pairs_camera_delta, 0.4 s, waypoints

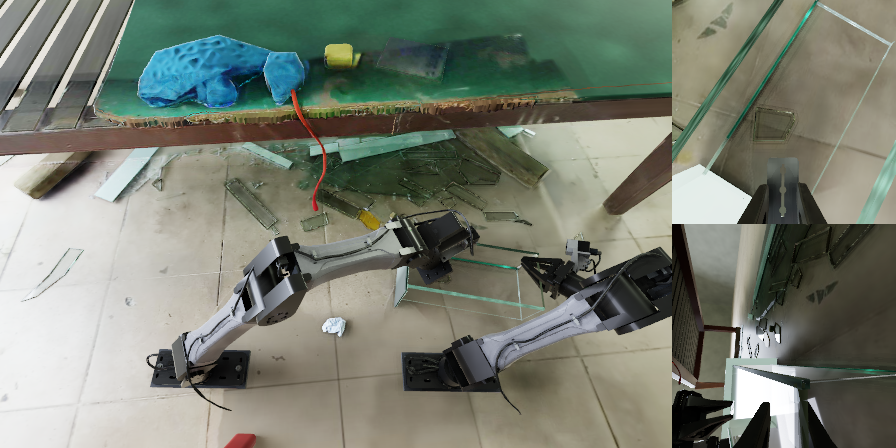R 474 96 852, -63 -45 64, 40 52 76, 23. L 242 98 821, 48 28 83, 37 80 -48, 21. Camera 898, 0 -49 -87

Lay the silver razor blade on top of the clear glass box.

R: position x=+2 y=+3 z=+4 rotation rx=+0.5 ry=+1.7 rz=-2.1 grip=-12 | L: position x=+10 y=-8 z=-2 rotation rx=+2.6 ry=+1.5 rz=-1.5 grip=-4
